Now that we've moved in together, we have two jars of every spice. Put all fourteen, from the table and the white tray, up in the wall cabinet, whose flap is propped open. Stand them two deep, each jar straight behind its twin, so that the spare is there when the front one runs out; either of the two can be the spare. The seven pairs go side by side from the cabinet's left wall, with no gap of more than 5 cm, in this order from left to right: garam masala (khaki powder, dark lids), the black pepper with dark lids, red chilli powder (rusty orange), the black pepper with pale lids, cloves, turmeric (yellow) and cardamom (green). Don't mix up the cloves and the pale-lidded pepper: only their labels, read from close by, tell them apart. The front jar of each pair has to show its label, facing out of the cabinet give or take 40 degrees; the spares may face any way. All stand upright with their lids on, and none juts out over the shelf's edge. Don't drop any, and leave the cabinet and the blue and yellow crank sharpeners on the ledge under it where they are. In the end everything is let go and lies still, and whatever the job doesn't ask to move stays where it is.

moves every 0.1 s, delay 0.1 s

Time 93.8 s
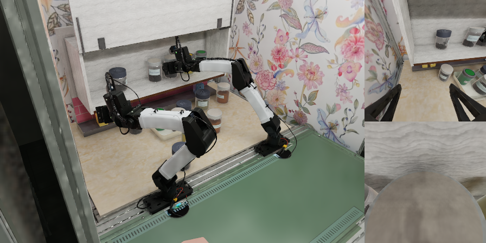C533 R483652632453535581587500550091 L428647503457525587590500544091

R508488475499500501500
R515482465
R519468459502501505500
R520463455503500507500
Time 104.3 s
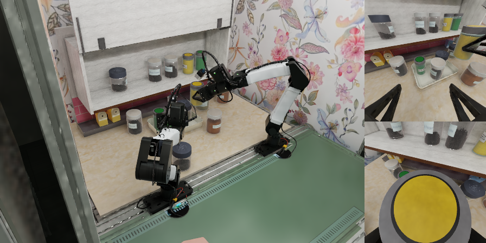C533 R521663565432554549558499581068 L490668522483524595598501518091

R511472521501498503490 L524512509504495499500
R511472521501497503490 L525510510505495499500
R511472521501497503490 L526510509506495498500
R511473521502497503490 L527510509506496498500
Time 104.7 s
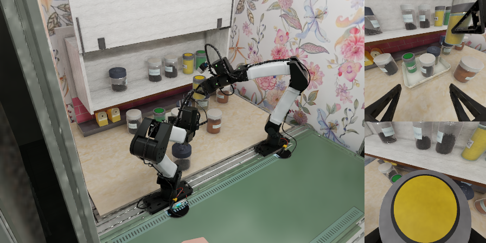C533 R524659575432554550559500580068 L503675526485525596599503514091

R511474520502497503490 L527510509506496497500
R510476519502497503490 L527510509506496497500
R509478519501497502490 L529509509506496497500
R508479519501497502490 L531506510507497496500
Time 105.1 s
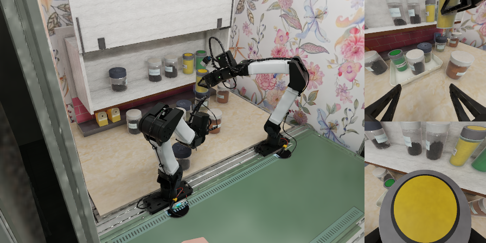C533 R528654585433553552561500579068 L515683528488525596599505511091

R507480520501497502490 L532504511507497495500
R507483520501497501490 L532505511507497495500
R507484519500496501490 L532508510507497496500
R507483519500496501490 L532511509506497497500
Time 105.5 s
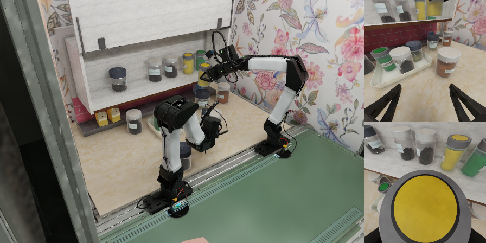C533 R532650594433553553562500579068 L527689530492523597600504507091

R506483517501496502490 L529511507505497497500
R505484513501496502490 L524509506505497497500
R503486509501496502490 L518507505505497497500
R500488503500496501490 L508505504503496498500
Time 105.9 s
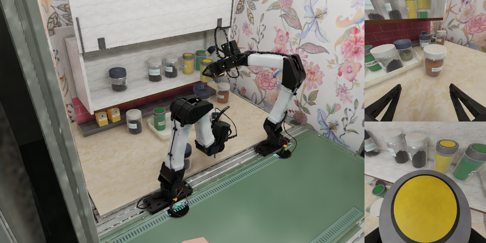C533 R535647602433553553562500579068 L539693532495520598600503505091

R500489502501497502490 L506505503502496498500
R500489501501497502490 L506505503502496498500
R501489503501498502490 L508508503502497499500
R501488503 L506510502501497500500
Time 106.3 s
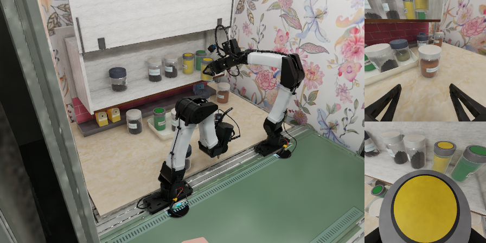C533 R535646604433553552561500579068 L543695533496518598600501504091

R500488502501498502490 L504508502501497500500
R500488501501498502490 L503506502501496500500
R500489501501498502490 L504507502501496500500
R500489502501498502490 L504508501500497501500
